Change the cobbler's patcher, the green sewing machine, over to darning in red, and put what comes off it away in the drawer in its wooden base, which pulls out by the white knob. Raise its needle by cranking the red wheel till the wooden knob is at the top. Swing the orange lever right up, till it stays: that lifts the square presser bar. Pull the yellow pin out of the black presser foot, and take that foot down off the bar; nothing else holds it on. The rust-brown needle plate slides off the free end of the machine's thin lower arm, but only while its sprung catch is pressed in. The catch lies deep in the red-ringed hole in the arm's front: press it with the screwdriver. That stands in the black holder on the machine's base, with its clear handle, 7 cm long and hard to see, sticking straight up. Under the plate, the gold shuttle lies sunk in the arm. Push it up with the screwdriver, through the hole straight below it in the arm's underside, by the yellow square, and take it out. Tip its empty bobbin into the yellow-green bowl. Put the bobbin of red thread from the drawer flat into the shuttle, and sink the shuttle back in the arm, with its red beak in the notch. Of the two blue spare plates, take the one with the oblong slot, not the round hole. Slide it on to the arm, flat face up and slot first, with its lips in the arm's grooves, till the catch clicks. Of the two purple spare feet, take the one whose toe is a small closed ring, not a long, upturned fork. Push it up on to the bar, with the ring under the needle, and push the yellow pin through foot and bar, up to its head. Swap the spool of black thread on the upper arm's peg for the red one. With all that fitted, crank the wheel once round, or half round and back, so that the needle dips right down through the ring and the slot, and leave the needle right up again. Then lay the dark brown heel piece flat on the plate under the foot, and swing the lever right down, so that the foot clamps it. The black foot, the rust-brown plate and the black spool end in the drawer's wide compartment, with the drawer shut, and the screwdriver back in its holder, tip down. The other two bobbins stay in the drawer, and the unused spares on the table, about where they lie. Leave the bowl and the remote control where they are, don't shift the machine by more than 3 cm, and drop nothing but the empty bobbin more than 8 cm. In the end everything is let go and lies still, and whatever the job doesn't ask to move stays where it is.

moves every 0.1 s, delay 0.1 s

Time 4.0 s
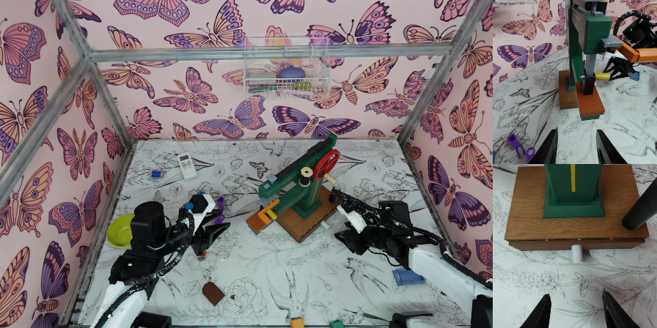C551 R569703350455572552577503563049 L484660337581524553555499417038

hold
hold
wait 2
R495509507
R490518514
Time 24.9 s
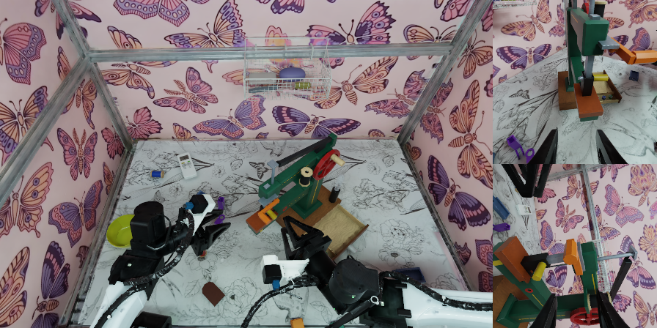C551 R520647326448504585517403515037 L484659337582524553554499416038

R490497495507504494500
R492496496505504496500
R493497497504503496500
R493498497504502496500
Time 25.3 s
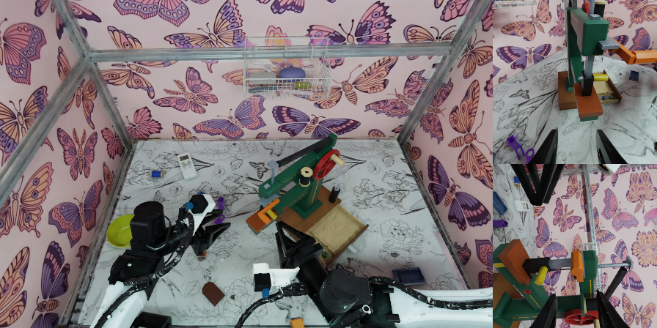C551 R516647323451502587509401508037 L484659337582524553554499416038

R492499497503502496500
R491501496503501496500
R491501495503501496500
R493501497503501496500
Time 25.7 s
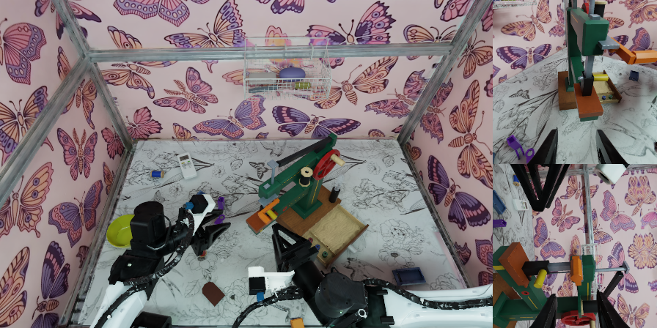C551 R513647322451501587507400505037 L484659337582524553554499416038

R495500499502501497500
R497500500
R498500500
R498501500
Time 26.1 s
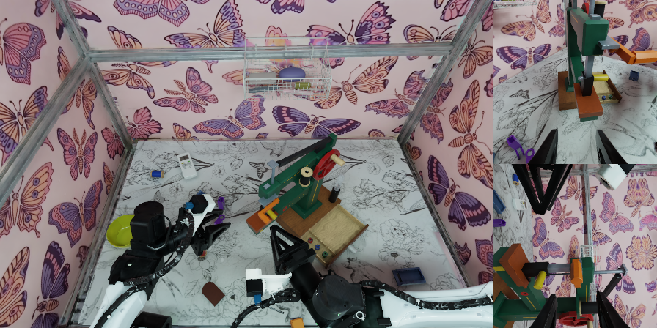C551 R513647321452501587505400504037 L484659337582524553554499416038

R498501500
R497501500
R498501500
hold
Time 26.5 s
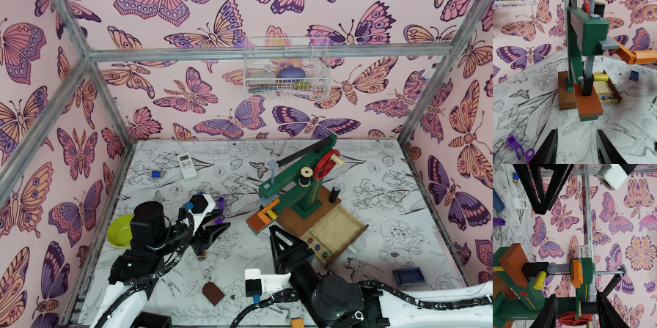C551 R512647321452501588504400503037 L484659337582524553554499416038

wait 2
R498499507
R496499514500501500500
R495499514
R494500515
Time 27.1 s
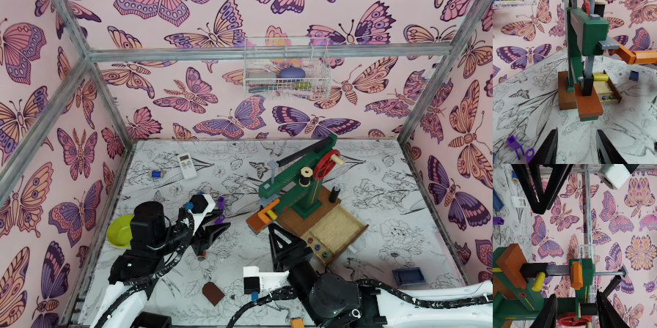C551 R512647323454501589504400503037 L484659337582524553554499416038

R493500512
R493499512
R493498509
R493498508500498501500
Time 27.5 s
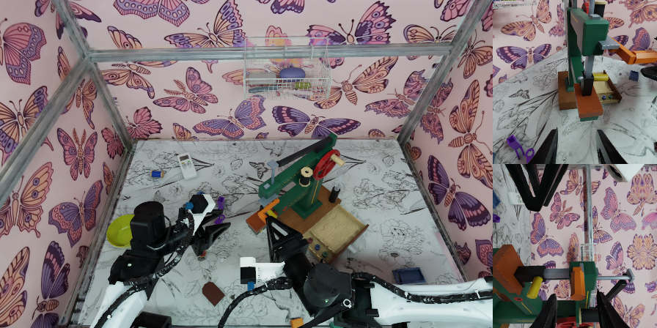C551 R510647327455501589503400503037 L484659337582524553554499416038

R494499508
R494499509
R494499509
R495498506
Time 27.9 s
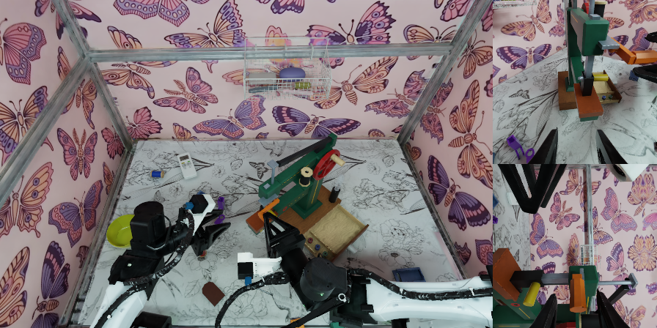C551 R509647330455502589503400503037 L484659337582524553554499416038

R497499504
R498499502
R499500502
R499500502
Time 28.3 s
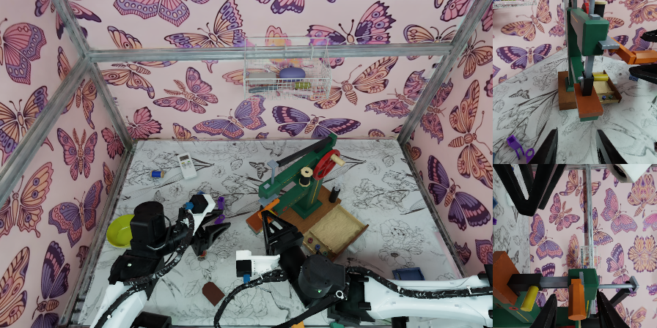C551 R508647331454501589503400503037 L484659337582524553554499416038

R499500502
hold
hold
hold
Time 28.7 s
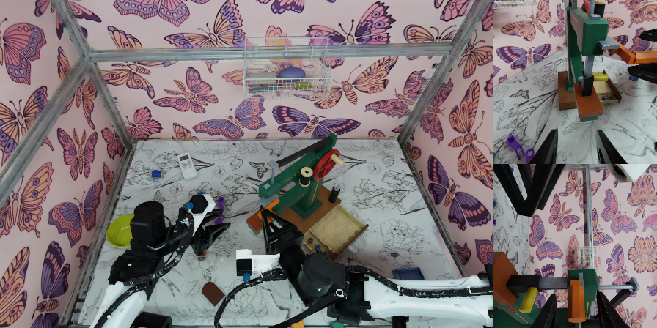C551 R508647331454501589504400503037 L484659337582524553554499416038

hold
R500500500500501501470
R500500500500501501470
R500501500500501501485
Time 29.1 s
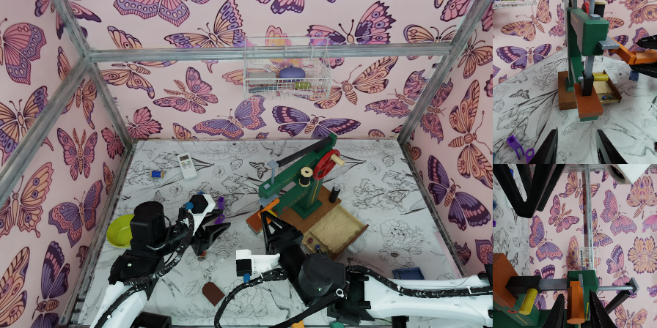C551 R508646331453501588504400503019 L484659337582524553554499416038

R501501500500501500494
R501501500500501501494
R500501500500501501494
R501495501497500506490
R502488502495500512490
R503481502492500519490
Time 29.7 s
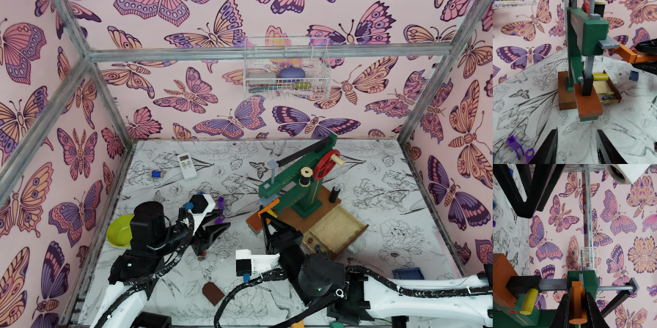C551 R508646331453501588505400503014 L484659337582524553554499416038

R505474503489501524490
R506469504487501529490
R507464504487501532490
R509462505486501534490
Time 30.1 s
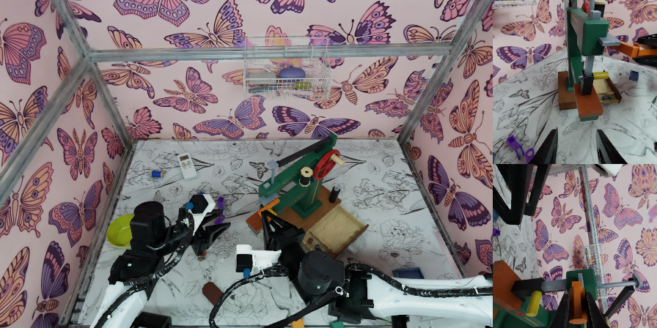C551 R508645331454504589516402513014 L484659337582524553554499416038

R510461507485501535490
R512461508484502537490
R513461509484502537490
R514462510483502538490
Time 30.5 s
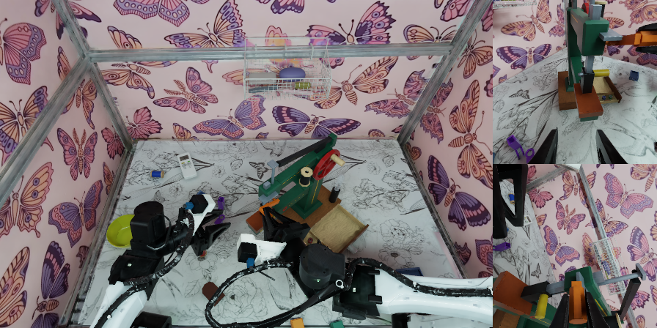C551 R509642332453508588534410527014 L484659337582524553554499416038

R515463511483503538490
R516465513483503538490
R518466514483504537490
R519468515483504536490
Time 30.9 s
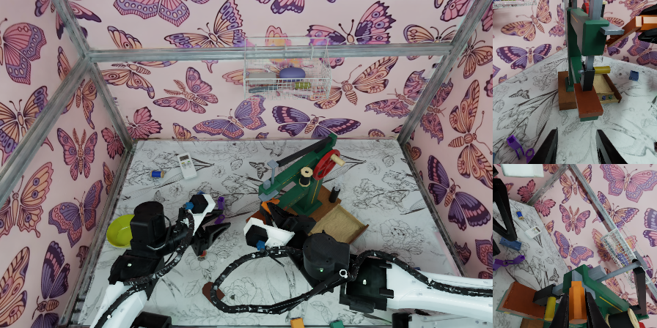C551 R510639333450513586552426542014 L484659337582524553554499416038

R519471515483505535490
R520474516483505534490
R521476517483506532490
R521480517483506531490
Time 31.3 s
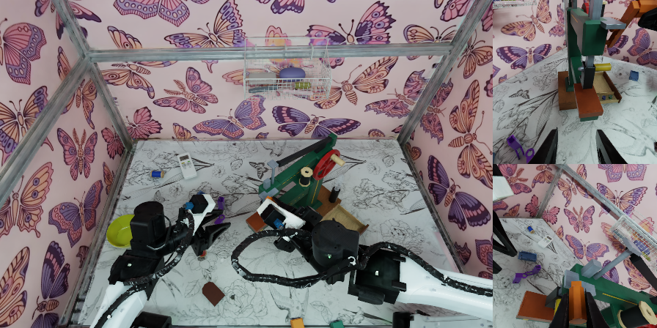C551 R513637335446517583567449554014 L484659337582524553554499416038

R521483517483507530490
R521486518483507528490
R521490518483507527490
R522494519482508526490
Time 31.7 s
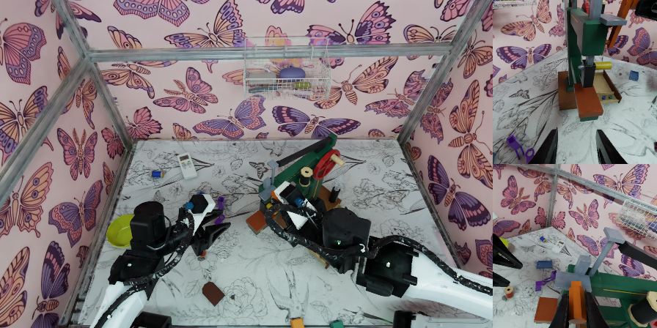C551 R515636337442519579575474561014 L484659337582524553554499416038

R522497519482509524490
R524501521483511523490
R525505522483512521490
R526508523484514519490
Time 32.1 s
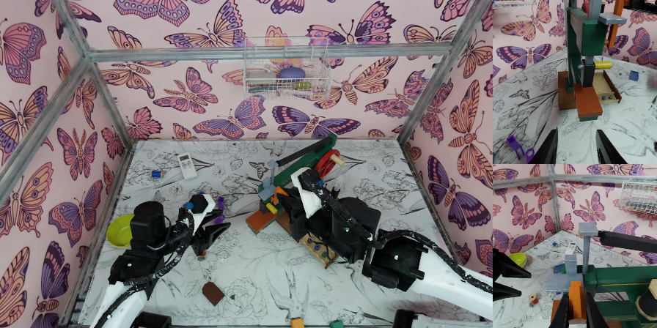C551 R517636339438521576578504563014 L484659337582524553554499416038

R527510523485515516490
R527511523487515513490
R528513523488516511490
R528513523489517510490
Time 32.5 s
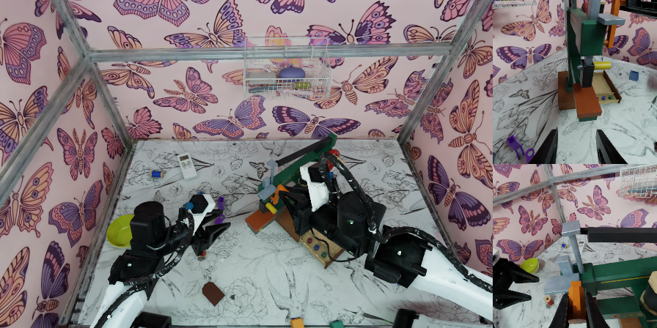C551 R519636341434521572575522562014 L484659337582524553554499416038

R528513523491518507490
R524511519493515505490
R521510517495513503490
R519509514496512502490
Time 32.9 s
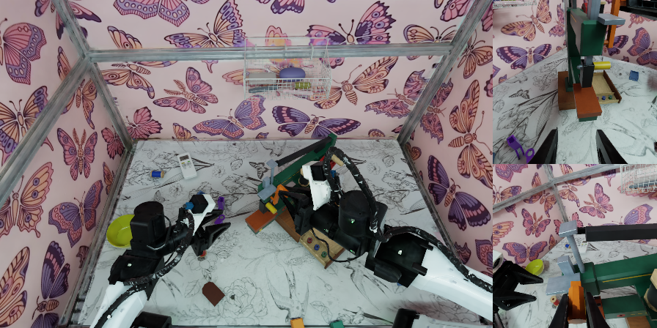C551 R518636341433521571574529561015 L484659337582524553554499416038

R517508512497511502490
R516507512497510502490
R515506510498509502490
R512505508498507501490
R510504506499506501490
R510504506499506501490
R510504506499506501490
R510504506499506501490
R511504506499506501490
R510504506499506501490
R510504506499506501490
R510504506499506501490
R510504506499506501490
R510504506499506501490
R510504506499506500490
R510504506499506500490
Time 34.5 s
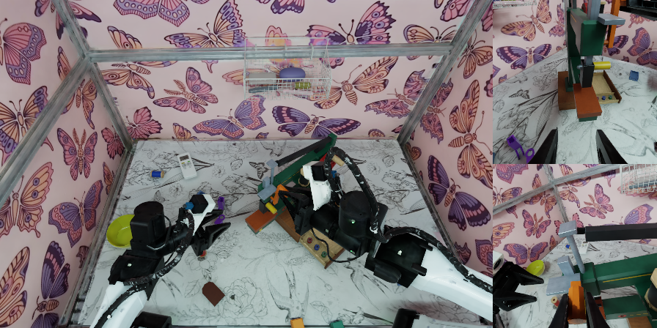C551 R518636341433520571574529561015 L484659337582524553554499416038

R510504506499506500490
R507503504499504499514 L511501499502497498500
R503501502500503499514 L521502499504494496500
R502501501502502497522 L528503500505491494500
R497500495504498495511 L523501506505486493500
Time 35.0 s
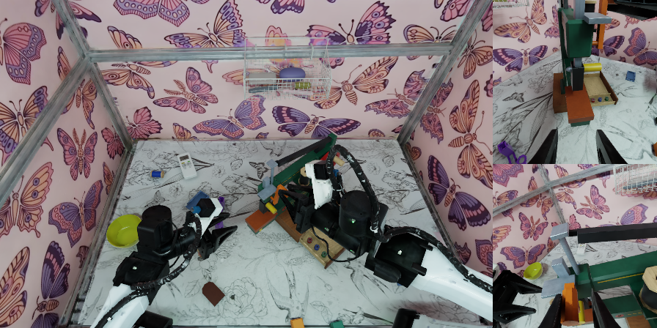C551 R520636342435520574575531558029 L490660334583523551553500415038

R495500494504497495506 L512496512505485493500
R494500493504495495507 L507493517505485494500
R493500492504494494507 L504494519504487495500
R492500492504494494500 L506495517504490495500
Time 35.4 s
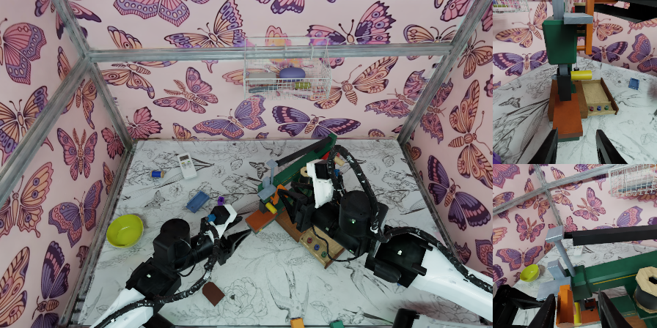C551 R520636343437520575577529557042 L497661334580518558558501419038

R492500492504494494500 L506498513503492496500
R492500492504494495500 L502497510503494497500
R492500492503494495500 L501495508503495497500
R492500492503494496500 L502495509502496497500
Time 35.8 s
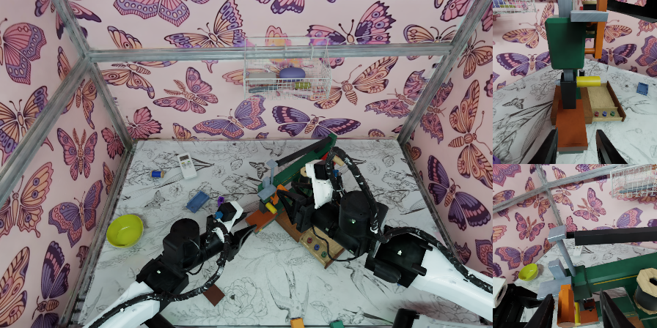C551 R520636342437519575577527558044 L499662337577517561562501422038

R493500492503495496500 L504497509502497497500
R494500493502495497500 L505496509502498497500
R496500495501497498500 L503493507503498497500
R498500498 L502491505503498497500
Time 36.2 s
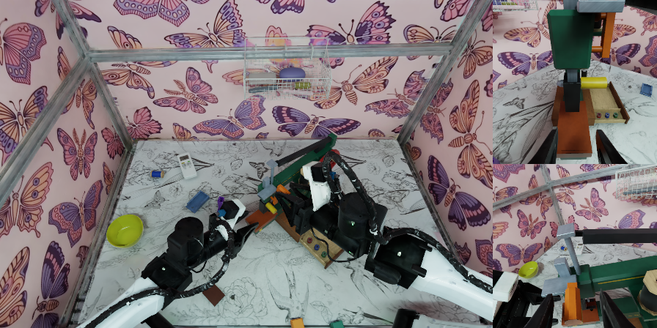C551 R519635341435519574576524560044 L501663339576517562563500423038

R498500498 L500490503503498497500
L500490503503498497500
L500491503503498497500
L500490503503498497500
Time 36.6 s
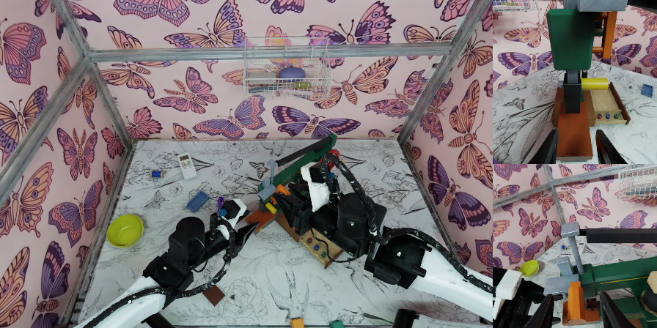C551 R519636341435520573576523561044 L501663339576517563564500423038

L500492502502499498500
L499495502
L500497501
L500497501
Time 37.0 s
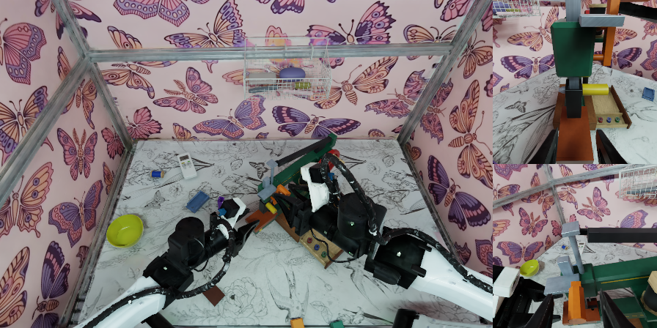C551 R519636341435520573575523561044 L501662340576514564564501423038

L500497501
L500498501
L500498500
hold
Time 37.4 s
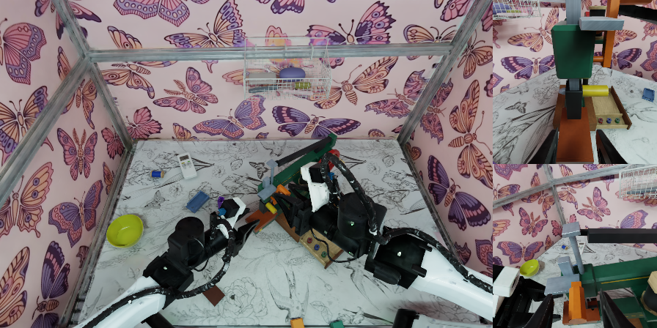C551 R519636341435520573575523561044 L501661340576514564564501423038

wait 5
R510498490 L503501503
R519495480 L506501506
R524496476496499505500 L509501509
R527501478491499509500 L510499510501499499500
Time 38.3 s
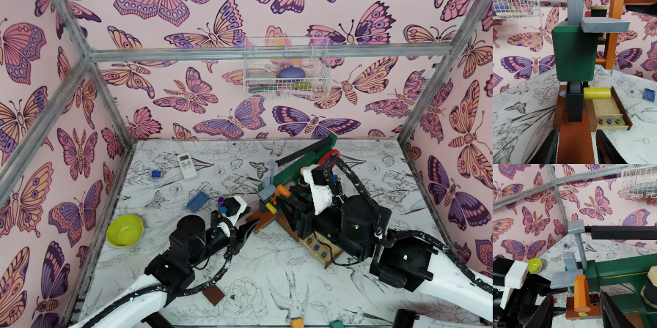C551 R520633337433519572574524563044 L502661341576515564564500423038

R519516486485498511500 L511496509
R510529490481496512500 L511495510502499498500
R504532493480495512495 L511494510502499498500
R501528493482495512495 L511495510502499498500
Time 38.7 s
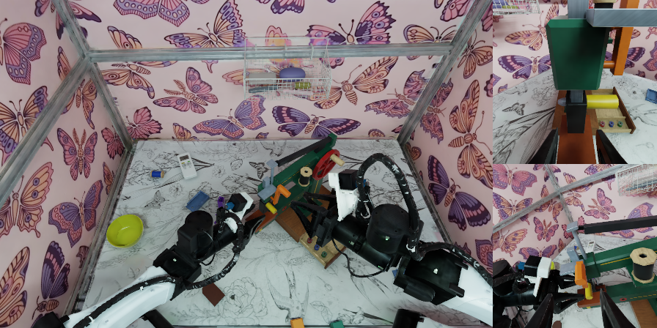C551 R526632332429517569569541560043 L505662344575516564565500424038

R500520493484495513500 L507495507
R500516494487495513500 L504496504
R500514496486495515500 L502496502
R499514496486495517500 L501496501
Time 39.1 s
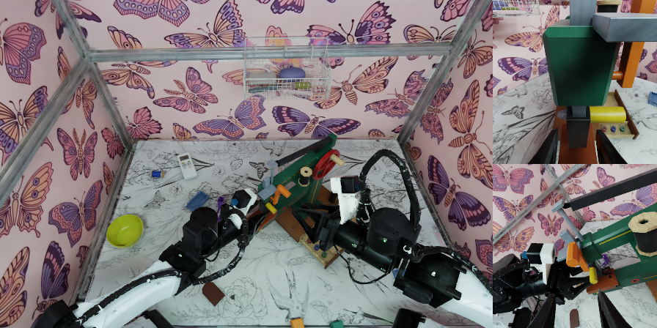C551 R527639330425520563561557554039 L507662346575515564565500424038

R498512496486495517495 L501498501
R498511495487494517495 L501498500
R498508496489495516500
R499507496490495516500
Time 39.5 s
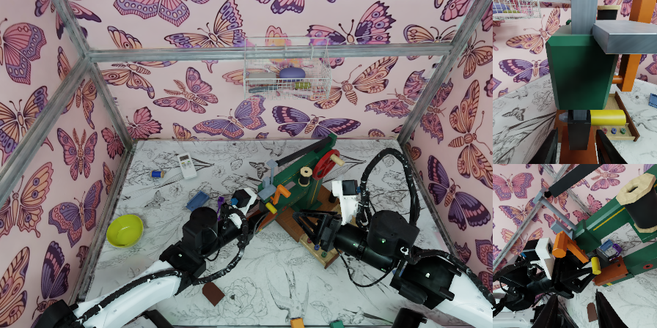C551 R526643330421518558550573546035 L507661346575514565565500424038

R498508496488494517500
R498510497487494518500
R498509497487494518495
R498508497489494517495
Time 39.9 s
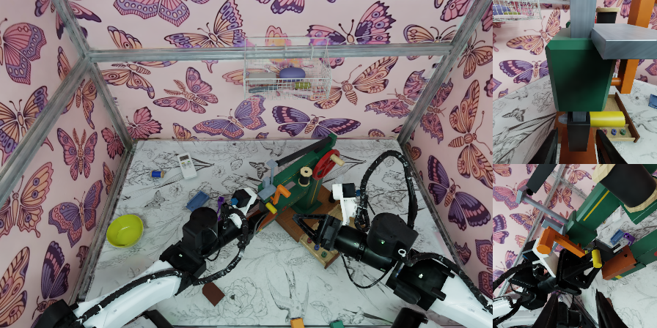C551 R526647329417514553537585536034 L507661346575513565565500424038

R498506497489494516500
R498507498490494516500
R498510499488494516500
R498512499486494517500
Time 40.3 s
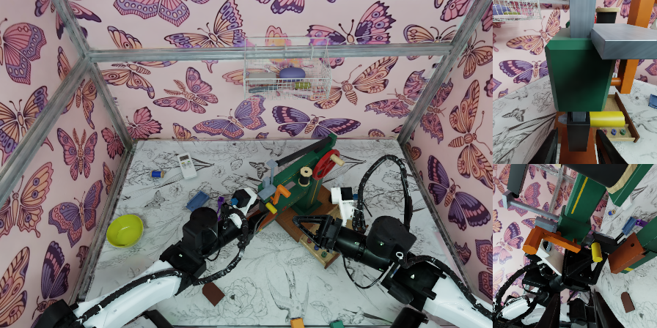C551 R525650329413508548523594525031 L507661346575513565565500424038

R499509499487494516500
R499506498489495515500
R499505499489495515500
R499506500489495515500
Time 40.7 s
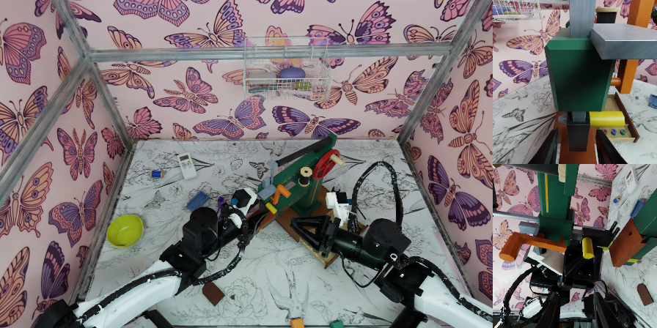C551 R524653330411504545511599512031 L507661346575513565565500424038

R499508502486496516500
R499508502485496518500
R496505503486496517500
R495502504489497516500
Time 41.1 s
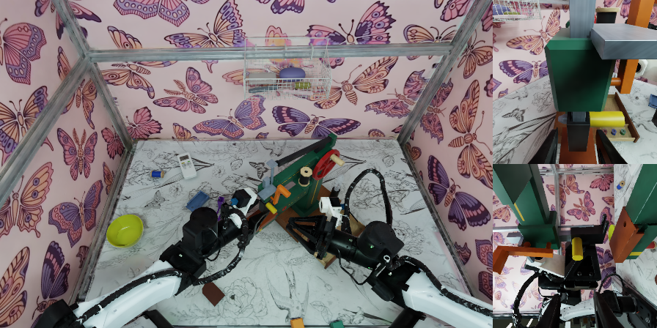C551 R522657331409499541495600493031 L507661346575513565565500424038

R497497503494498513500
R499495502498499509500
R500495502501500506500
R499497503502500503500
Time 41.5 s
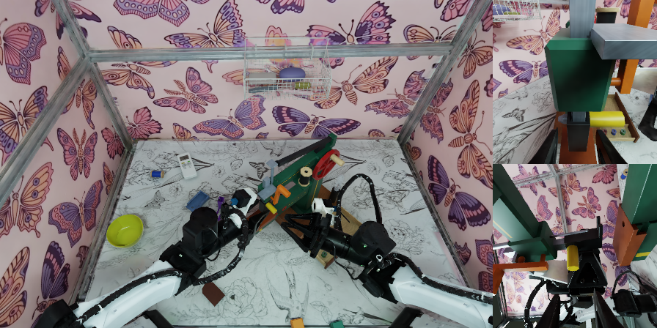C551 R520658333409493540485597483031 L507661346575513565565500424038

R498498505502500502500
R497497506503500502500
R498493505504500502500
R499492502505500503500
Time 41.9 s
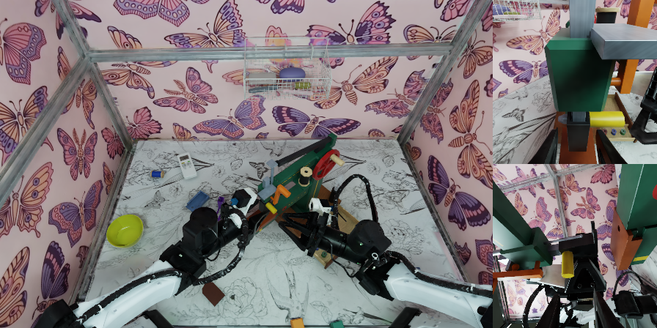C551 R519659334409494540485597481031 L507661346575513565565500424038

R501491500505500503500
R502492500504500502500
R502494500504500502500
R502494500504500501500
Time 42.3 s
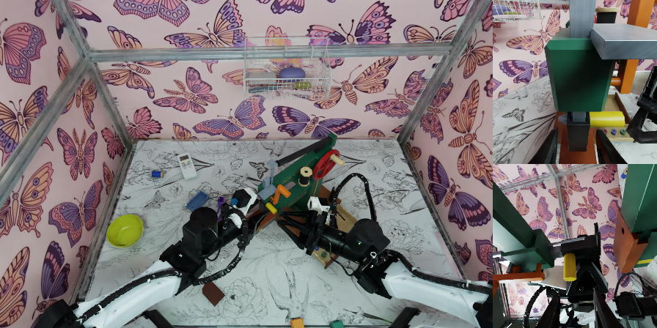C551 R518659335409493540484597482031 L507661346575513565565500424038

R502494499504500501500
R501497499
R501498500
hold
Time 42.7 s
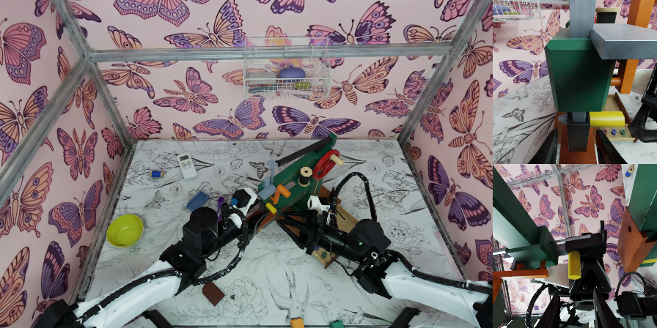C551 R518658335409491539483597483031 L507661346575513565565500424038

hold
hold
hold
R498501504 L500501500500500500470
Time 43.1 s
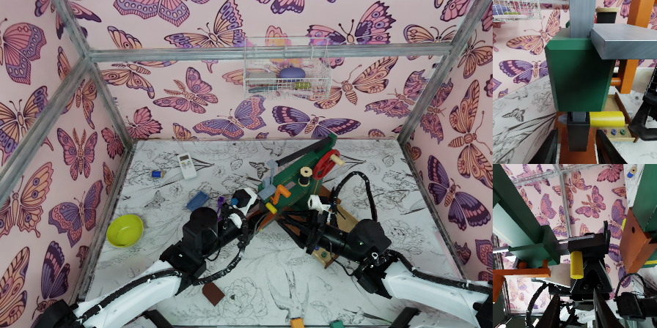C551 R518657335409490539483597485031 L507661346575513565565500424038

R494501508 L500501500500500500470
R492501512 L500501500500500500486
R492501513 L499501501500499500492
R494499511500501500500 L499501501500499500492
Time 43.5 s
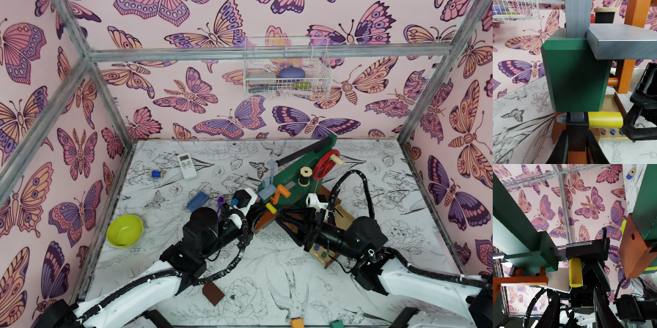C551 R517658337409491540483597485031 L508661346575513564565500424017

R496499507 L499501501500499500492
R496499507
R495500508
R493501510
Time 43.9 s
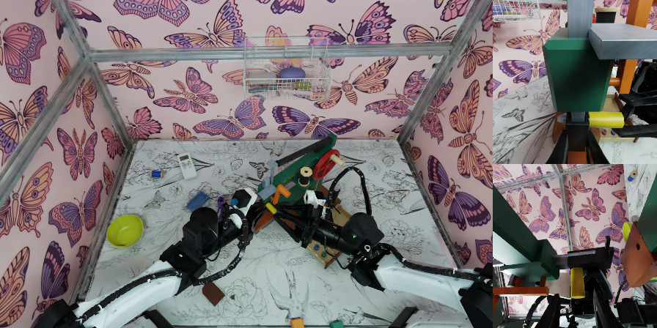C551 R516657339409490540483598486031 L508661346575513565565500424017

R494501508
R496500506
R498500503
R499500502
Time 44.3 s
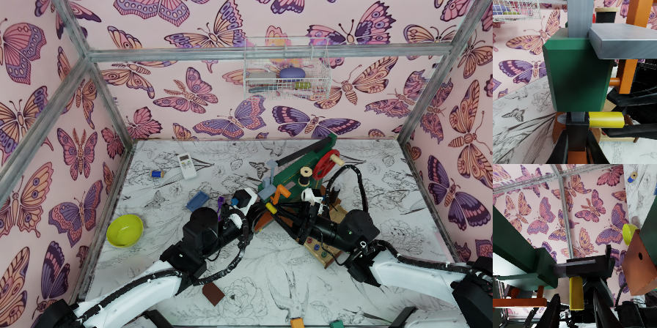C551 R514657341409490540483598485031 L508661346575513565565501424017

R499500502
R499501502
R499501502
R499501502
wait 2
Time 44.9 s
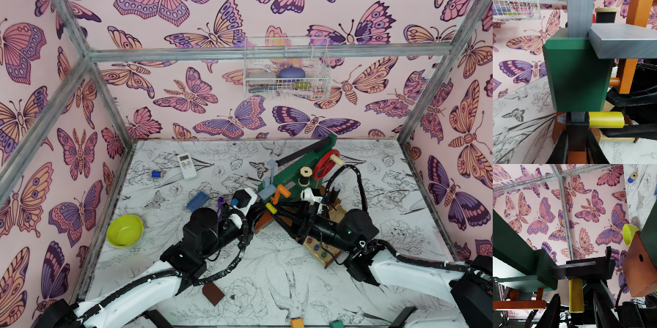C551 R514658341409491540483598485031 L508661346575513565565500424017

hold
hold
R500501500499500500475
R500501500500500500475
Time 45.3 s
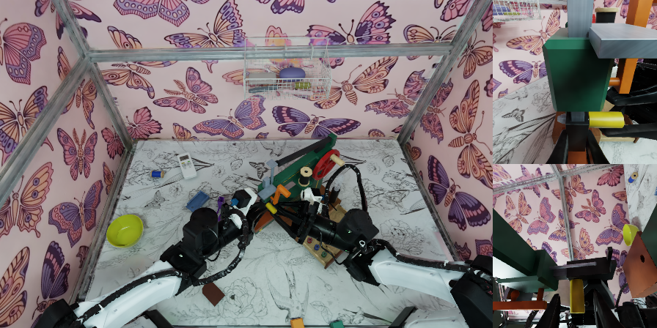C551 R514657342409490540483598486031 L508661346575513565565501424017

R500501500500500500488
R500501500499500500494
R500500500499500500494
R500501500499500500494
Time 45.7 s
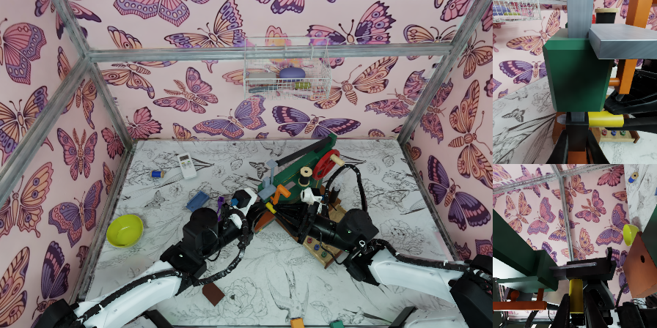C551 R514657342409490540483598486013 L508661346575513565565501424017

R503501496
R506501493
R510501488
R514501483
R517502479
R517502479
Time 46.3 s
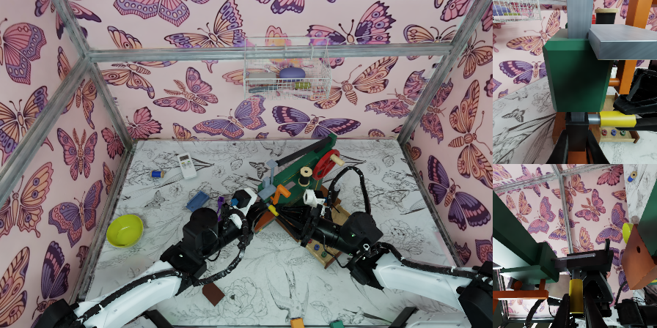C551 R516657340409490540483598485013 L508661346575513565565501424017

R517502479
R516504480
R512509486497500499490
R506514492496500497490
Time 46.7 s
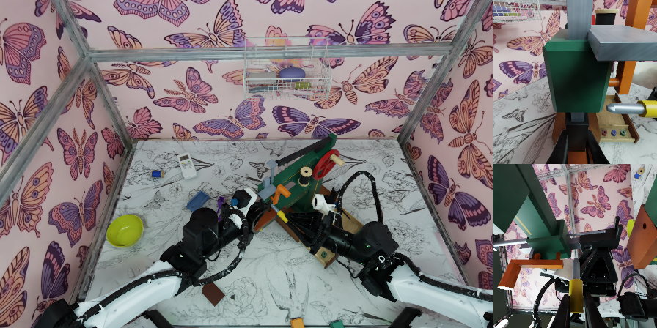C551 R521654333409486540480597489013 L508660346575513565565501424017

R503517496495500497490
R502516497495500497490 L501506500
R502515497496500497490 L501510499
R502513497496500497490 L501510500
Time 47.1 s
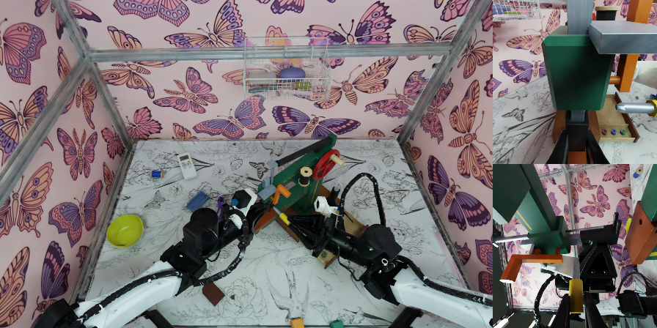C551 R522654332409487540481597489013 L508661346575513565565500424017

R501511498497500498490 L501505500501500498490
R501506498 L503498500503501496490
R500503499 L504497499504502495490
L504497499503502496490
